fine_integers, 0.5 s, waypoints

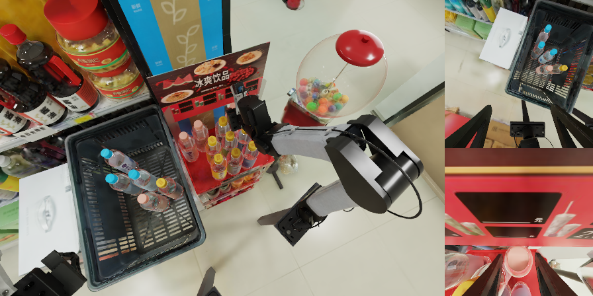R 410 -289 207, 80 -27 -54, -32 -95 0, 50. L 276 280 424, 44 2 -90, 3 -100 0, 92. Camera 140 3 830, 28 -24 -93, -66 -75 0
40985,-28913,20699,25941,-4240,14223,4965,27624,28026,42362,-30516,-484,-7050,9220

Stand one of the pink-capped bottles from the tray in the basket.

41199,-28914,20781,25922,-4198,14246,1152,27623,28024,42387,-30512,-482,-7064,9220
